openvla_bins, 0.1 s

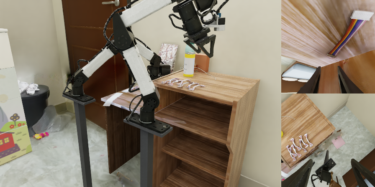R 243 -159 804, 47 79 38, 19 34 -92, 94. L 85 32 1288, 2 100 3, 99 -2 14, 40. Camera 523, 0 -94 -35

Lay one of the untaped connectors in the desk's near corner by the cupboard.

128 128 128 128 128 128 255 128 130 129 128 128 128 107
